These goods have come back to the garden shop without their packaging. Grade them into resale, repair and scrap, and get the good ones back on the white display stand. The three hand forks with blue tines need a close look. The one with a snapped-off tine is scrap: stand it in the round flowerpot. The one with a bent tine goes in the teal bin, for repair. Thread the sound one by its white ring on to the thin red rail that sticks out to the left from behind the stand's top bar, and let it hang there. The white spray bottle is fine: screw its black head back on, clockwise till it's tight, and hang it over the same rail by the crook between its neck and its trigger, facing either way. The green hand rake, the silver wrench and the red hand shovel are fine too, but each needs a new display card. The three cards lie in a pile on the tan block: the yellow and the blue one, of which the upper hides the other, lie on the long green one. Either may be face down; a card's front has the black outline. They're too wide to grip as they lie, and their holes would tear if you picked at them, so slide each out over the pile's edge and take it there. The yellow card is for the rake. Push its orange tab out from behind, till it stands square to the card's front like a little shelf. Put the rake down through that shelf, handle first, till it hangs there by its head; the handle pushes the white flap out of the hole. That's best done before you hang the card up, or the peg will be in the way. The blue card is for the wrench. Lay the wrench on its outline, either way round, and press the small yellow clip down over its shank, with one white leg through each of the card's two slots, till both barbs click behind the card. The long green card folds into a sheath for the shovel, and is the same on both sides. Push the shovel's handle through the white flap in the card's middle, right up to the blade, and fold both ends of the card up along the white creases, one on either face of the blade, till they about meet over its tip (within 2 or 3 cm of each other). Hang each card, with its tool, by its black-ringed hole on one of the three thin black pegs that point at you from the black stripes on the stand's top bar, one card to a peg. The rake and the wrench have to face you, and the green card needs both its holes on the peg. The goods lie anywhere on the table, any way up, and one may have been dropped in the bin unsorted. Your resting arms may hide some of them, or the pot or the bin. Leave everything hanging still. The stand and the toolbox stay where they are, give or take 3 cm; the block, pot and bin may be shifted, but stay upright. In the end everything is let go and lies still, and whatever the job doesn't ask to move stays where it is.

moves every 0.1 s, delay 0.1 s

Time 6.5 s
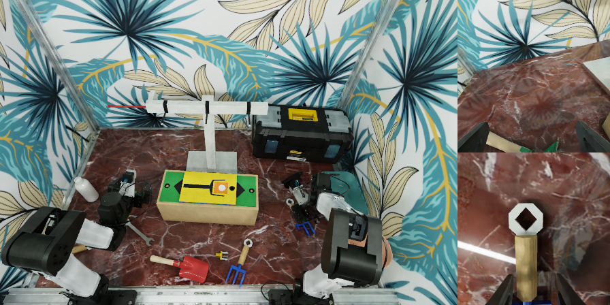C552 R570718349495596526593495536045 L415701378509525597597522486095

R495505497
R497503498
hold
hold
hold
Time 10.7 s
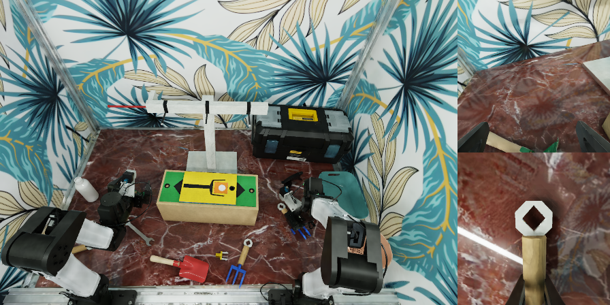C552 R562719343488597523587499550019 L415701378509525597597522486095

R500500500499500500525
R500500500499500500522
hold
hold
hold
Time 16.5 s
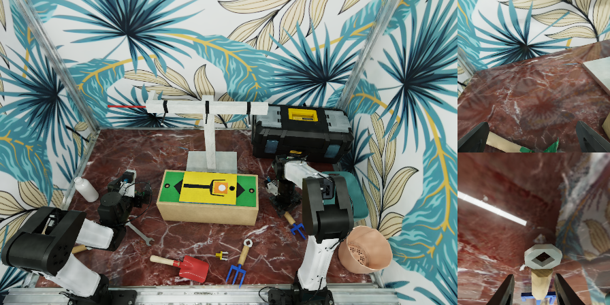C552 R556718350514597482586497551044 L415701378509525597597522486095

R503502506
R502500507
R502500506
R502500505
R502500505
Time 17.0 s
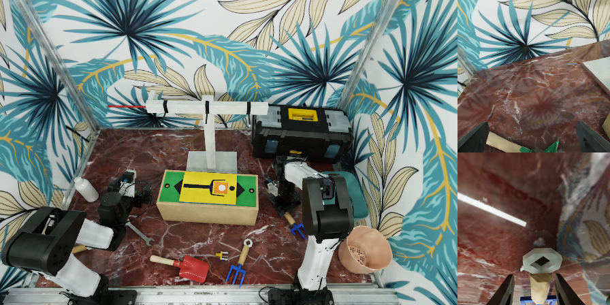C552 R556719350513598483586497550044 L415701378509525597597522486095

R502500503
R501499502
hold
hold
hold
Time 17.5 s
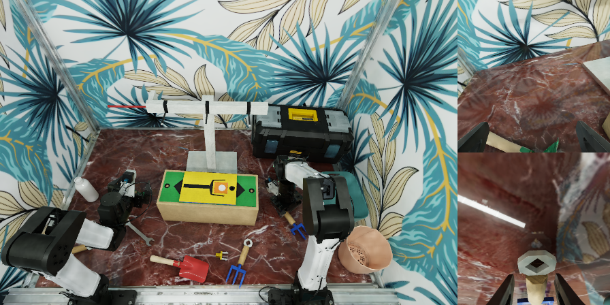C552 R556719351514598484586496550044 L415701378509525597597522486095

R500499501500500500460
R500499501500500500460
R500499500500500500476
R499499500500500500481
R499499500500500500481
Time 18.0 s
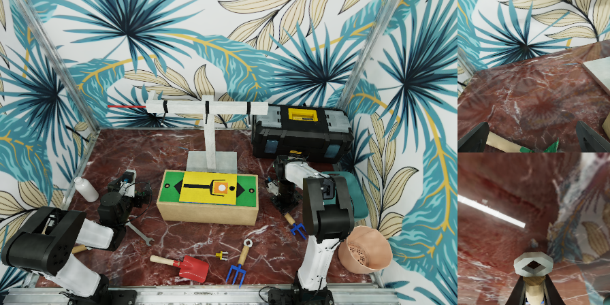C552 R557719351514598484586496551019 L415701378509525597597522486095

R500499500500500500481
R500499500
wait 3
R500486500
R501472499501501500490
R505462497503505499490
R510456493506509499490
R521457484510518497490
R530460476513526495490
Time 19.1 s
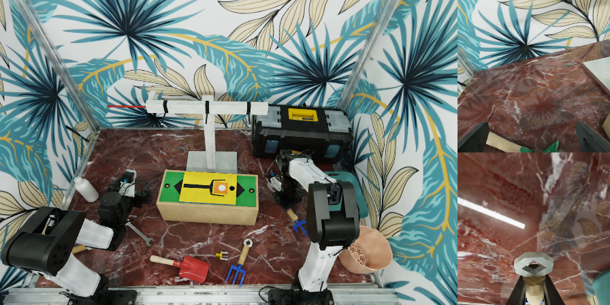C552 R558709351513598488588494547019 L415701378509525597597522486095

R538462468516534493490
R541465463517539492490
R542465464517542491490
R542465467518544491490
R542462469519544490490
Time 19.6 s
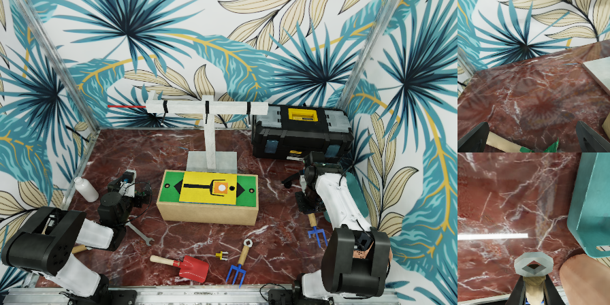C552 R573692340520598505598480503019 L415701378509525597597522486095

R542461470519544489490
R541457472521543488490
R541454475523542487490
R542450478526540485490
R544447481528540484490
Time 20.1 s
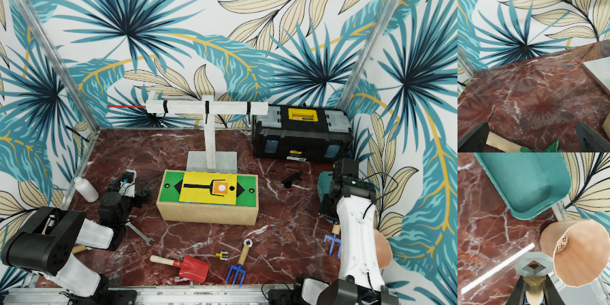C552 R588676328538592514581474448019 L415701378509525597597522486095

R545453481528539483490
R546458482528539482490
R548468484526538482490
R550474486526538481490
R547484489522534483490
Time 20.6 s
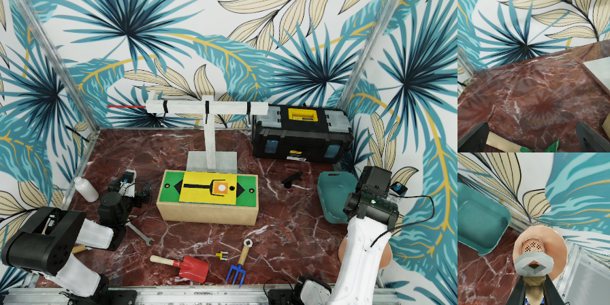C552 R604661319561578514543482411019 L415701378509525597597522486095

R542491491518530484490
R535493494515524486490
R530494496514520487490
R525496497511516489490
R522496498510514491490
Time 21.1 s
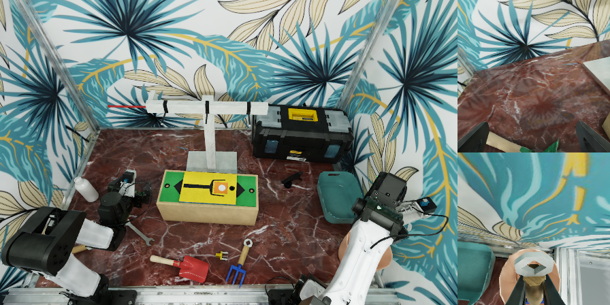C552 R615661314573568503511492401019 L415701378509525597597522486095

R517495501508510492490
R513495503507507493490
R509496504505505494490
R508497503505504495490
R508497503504504495490
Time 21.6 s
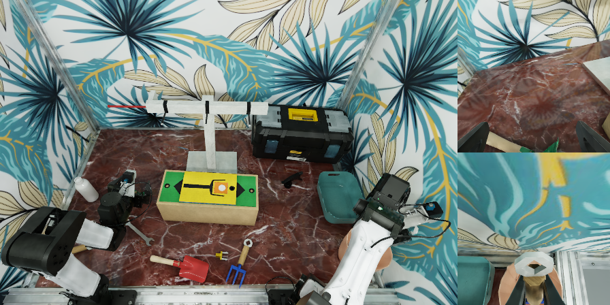C552 R618660313576565500503496400019 L415701378509525597597522486095

R508497504504503496490
R507497503504502496490
R505497503503502497490
R503498501
R501498500
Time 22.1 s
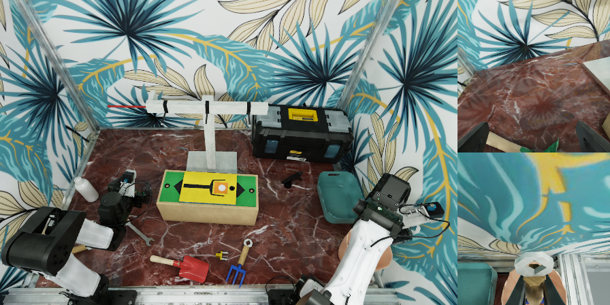C552 R620660313578563500501499400019 L415701378509525597597522486095

hold
hold
hold
R499513500
R500527501
R499539501
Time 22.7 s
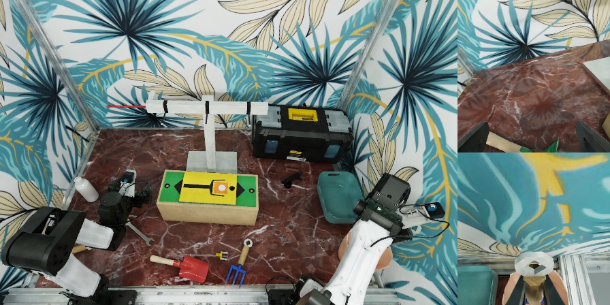C552 R620662313578562499500499400019 L415701378509525597597522486095

R500540502
R501521503503499497490
R503519504504499496490
R503519506505499496490
R502519504504499497490
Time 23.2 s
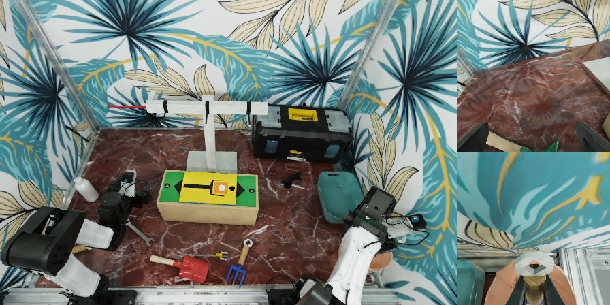C552 R620678312577564497499496400019 L415701378509525597597522486095

R502518504503499498490
R503513506503499497490
R502514506503499498490
R501513505
R502511504
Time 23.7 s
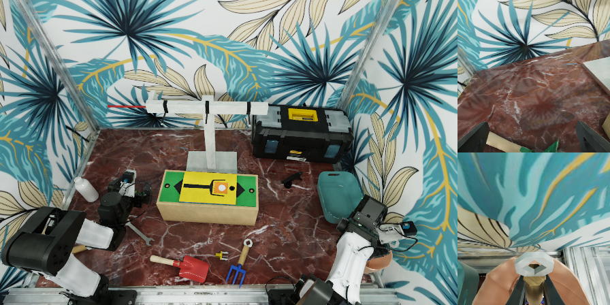C552 R620686312578563498499498400019 L415701378509525597597522486095

R501509504
R501508503
R501508503
R500508503
R500509503
